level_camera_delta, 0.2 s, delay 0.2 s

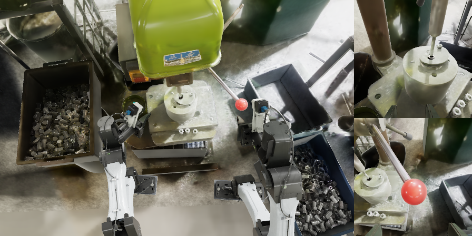R 206 774 277, -13 53 84, 99 0 15, 65. L -149 959 368, 61 29 74, 78 -2 -63, 31. Camera 1170, -2 94 34, 100 3 0

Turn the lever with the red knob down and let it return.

done
